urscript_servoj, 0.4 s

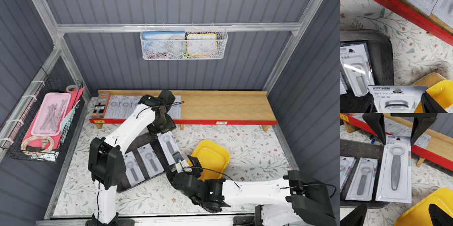R joints 74 84 43 1 48 19, 219 13 152, 85 29 -45, 40 -90 19, 87. L joints -31 115 109 -74 1 -54, 363 78 163, 14 -13 -98, 38 -91 17, 68. Camera -107 54 902, 62 -1 -78, -2 -100 -1
servoj([1.2982, 1.4710, 0.7555, 0.0175, 0.8375, 0.3343]) # right
rq_move(17) # right
servoj([-0.5465, 2.0032, 1.9064, -1.2889, 0.0131, -0.9427]) # left
rq_move(70) # left

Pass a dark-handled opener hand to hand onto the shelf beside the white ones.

servoj([1.2957, 1.4760, 0.7262, 0.0525, 0.8658, 0.3252]) # right
rq_move(16) # right
servoj([-0.5536, 2.0122, 1.9365, -1.2889, 0.0058, -0.9599]) # left
rq_move(106) # left
